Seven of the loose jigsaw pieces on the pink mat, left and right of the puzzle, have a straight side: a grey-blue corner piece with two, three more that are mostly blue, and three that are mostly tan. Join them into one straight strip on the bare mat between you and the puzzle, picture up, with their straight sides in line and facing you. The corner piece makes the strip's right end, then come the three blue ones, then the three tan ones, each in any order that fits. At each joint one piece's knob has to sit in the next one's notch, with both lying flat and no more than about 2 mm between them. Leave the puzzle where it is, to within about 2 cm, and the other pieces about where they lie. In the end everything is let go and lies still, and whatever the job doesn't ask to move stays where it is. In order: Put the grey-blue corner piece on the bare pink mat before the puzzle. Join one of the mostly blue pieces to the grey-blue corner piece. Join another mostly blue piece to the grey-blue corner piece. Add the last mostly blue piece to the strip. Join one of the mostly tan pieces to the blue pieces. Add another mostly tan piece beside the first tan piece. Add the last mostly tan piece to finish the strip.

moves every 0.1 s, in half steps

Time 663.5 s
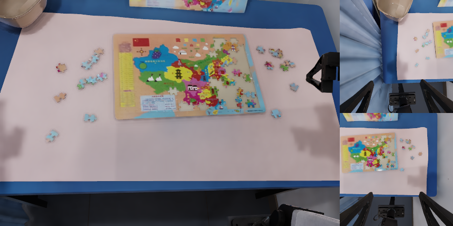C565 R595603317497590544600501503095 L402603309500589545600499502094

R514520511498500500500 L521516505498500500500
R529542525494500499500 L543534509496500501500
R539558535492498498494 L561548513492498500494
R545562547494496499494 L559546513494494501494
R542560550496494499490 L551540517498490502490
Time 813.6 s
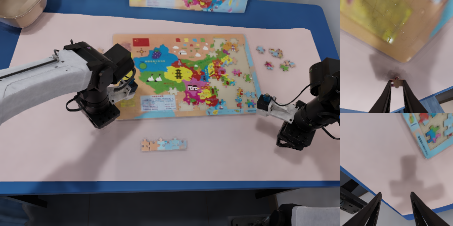C565 R598660307500600500554500584060 L476672315497600494563498423024

L548466459510556492500
L548468459510556492500
L548468459510556492500
L551470462510556492500
L553472464508556490500
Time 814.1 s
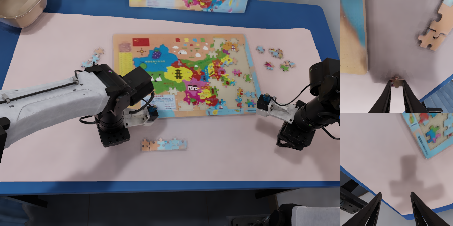C565 R598660307500600500554500584060 L485674305496600495532497405024

L537470479508540492500
L536478487508536492500
L534482493508532493500
L538488496508532493500
L531488499505526495500
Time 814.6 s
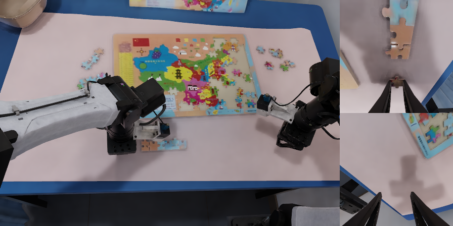C565 R598660307500600500554500584060 L491674301498600497509497400024

L532490503505516495500
L529490508505508495500
L529490508505504495500
L530494504505502497500
L526494504
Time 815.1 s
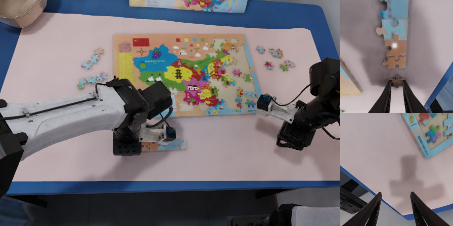C565 R598660307500600500554500584060 L495675301498600499504499400024

L526496504
L524498503
L520498502
L516498501
L513498499
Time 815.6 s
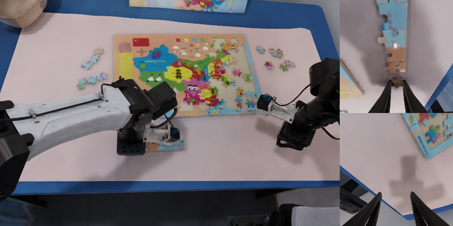C565 R598660307500600500554500584060 L496675301498600499503499400024

L511498498
L511498498
L511498498
L511498498
L508498500
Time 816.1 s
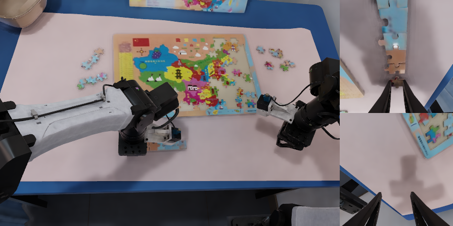C565 R598660307500600500554500584060 L497675301498600500503500400024

L504498499
hold
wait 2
L504498499
L507498497
L511498498
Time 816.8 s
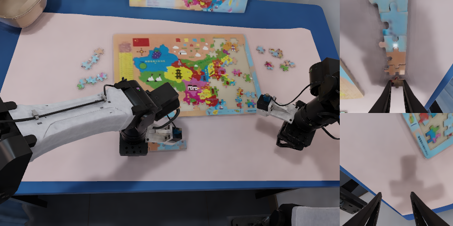C565 R598660307500600500554500584060 L498675301499600500504500400024

L511500498
L510500500
L510500500
L508500500
L509500498
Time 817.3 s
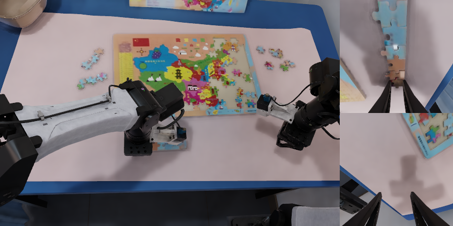C565 R598660307500600500554500584060 L501675302500600500504500400024

L506500499
L506500501
L506500501
L506500499
hold
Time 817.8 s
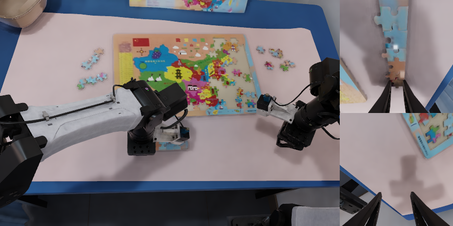C565 R598660307500600500554500584060 L503675302500600500504500400024

hold
hold
hold
L498498500500500502514
L500494500500500502509
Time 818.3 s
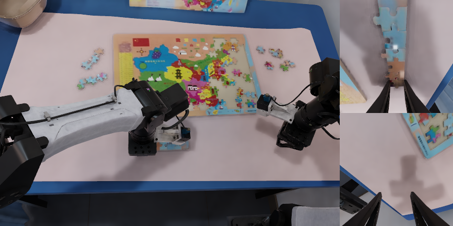C565 R598660307500600500554500584060 L504675302500600500504500400032

L500492502500500502517
L495490503500500502511
L493472503500500502507
L493454503
L495450503
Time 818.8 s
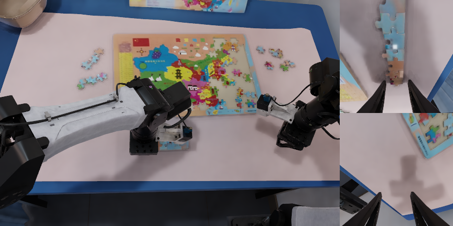C565 R598660307500600500554500584060 L504672302499600499504499400045

L493454503
L486440499502500500507
L484420497502500500507
L486398499502500498511
L488384499503500497508
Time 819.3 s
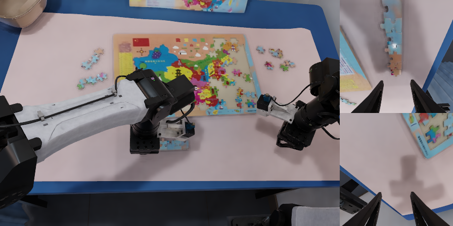C565 R598660307500600500554500584060 L504665302498600498504498400057

L486402499
L482426496
L480448496
L484458499
L489458502505500495500
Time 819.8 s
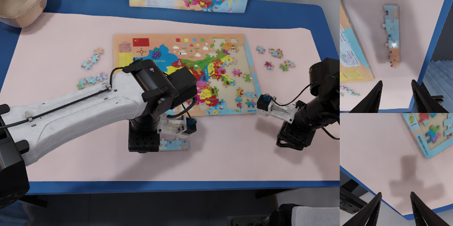C565 R598660307500600500554500584060 L503659301497600497504497400060

L493462503505500495500
L495472503505500495500
L497490503
L497504503
L497510503
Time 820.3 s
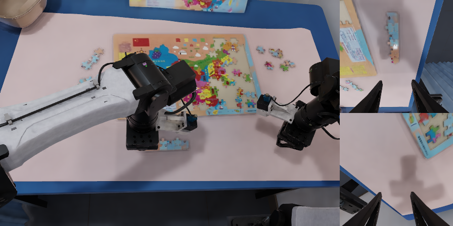C565 R598660307500600500554500584060 L503653301500600500504500400060

L498510502
L498510502
L497510503
L499506504
L499506504
L500506502
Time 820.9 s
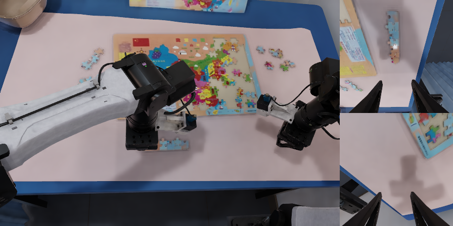C565 R598660307500600500554500584060 L503654301500600500504500400060

L500504500
hold
hold
hold
hold
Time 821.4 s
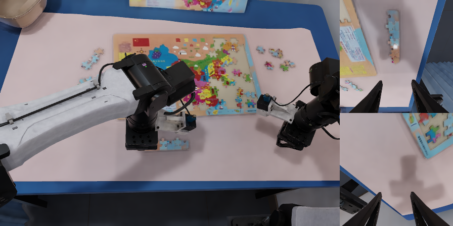C565 R598660307500600500554500584060 L502654301500600500504500400060

hold
hold
hold
hold
hold
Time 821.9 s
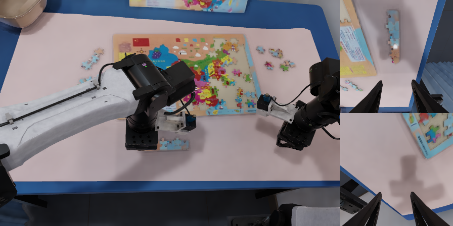C565 R598660307500600500554500584060 L502654301500600500504500400060

hold
hold
hold
hold
hold
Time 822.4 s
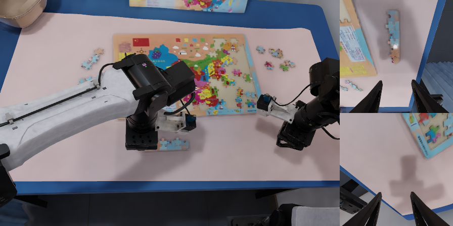C565 R598660307500600500554500584060 L502654301500600500504500400060

done
